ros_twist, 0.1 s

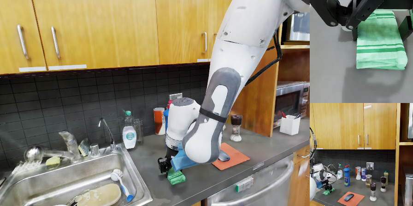R 473 311 13, 30 -1 -96, -5 -100 -1, 62. Camera -21 575 441, 90 -38 -21, -40 -91 -8

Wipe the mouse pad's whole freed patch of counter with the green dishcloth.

twist: {linear: {x: 0.055, y: 0.015, z: -0.003}, angular: {x: 0.01, y: -0.01, z: -0.02}}
gripper: {position: 0.022}
